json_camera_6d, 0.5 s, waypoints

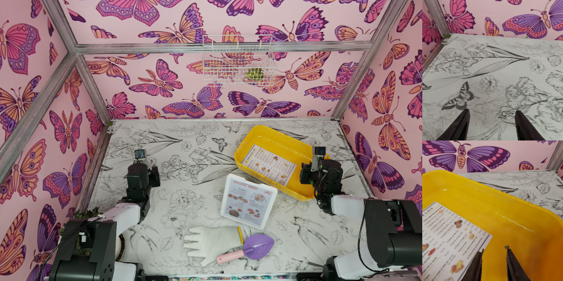R 378 97 961, 1 -39 92, 100 3 0, 24. L -240 103 927, -11 -40 91, 99 -11 7, 51. Camera 911, 0 -62 -79
{"right": {"position": [0.378, 0.097, 0.961], "rotation": [0.023, -0.922, -0.386, 1.000, 0.026, -0.002], "gripper": 0.024}, "left": {"position": [-0.240, 0.103, 0.927], "rotation": [-0.070, -0.908, -0.413, 0.992, -0.109, 0.071], "gripper": 0.051}}

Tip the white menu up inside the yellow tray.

{"right": {"position": [0.357, 0.064, 0.973], "rotation": [-0.192, -0.946, -0.262, 0.970, -0.223, 0.094], "gripper": 0.000}, "left": {"position": [-0.192, 0.085, 0.901], "rotation": [-0.261, -0.951, -0.164, 0.965, -0.254, -0.065], "gripper": 0.050}}
